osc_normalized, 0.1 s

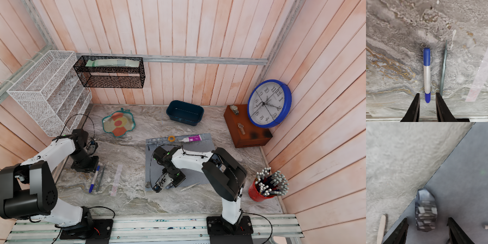R 204 -59 15, -1 -1 -100, 75 67 -1, 54. L 238 347 63, -5 0 -100, -2 -100 0, 22. Camera -105 -59 853, 64 -5 -77, -3 -100 4

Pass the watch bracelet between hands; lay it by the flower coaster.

[0.000, -0.001, 0.002, 0.000, 0.000, 0.000, -0.18, -0.002, 0.000, 0.003, 0.000, 0.000, 0.000, 0.53]
